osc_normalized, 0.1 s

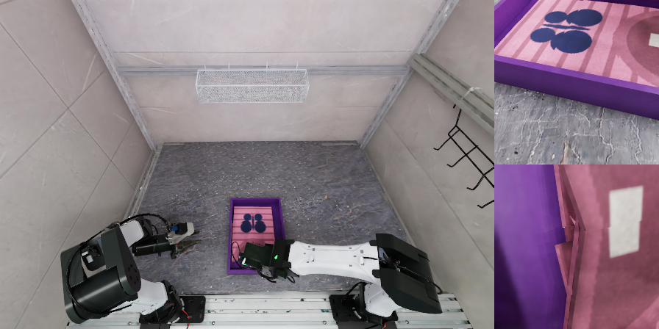R 140 -20 36, 30 -2 -95, 94 -13 30, 27. L 206 245 86, 30 -86 -41, -95 -31 -6, 30. Camera -51 68 801, 64 0 -77, -1 -100 0

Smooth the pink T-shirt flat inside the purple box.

[-0.007, -0.004, 0.071, 0.000, 0.000, 0.000, 0.40, 0.000, 0.000, 0.000, 0.000, 0.000, 0.000, 0.35]
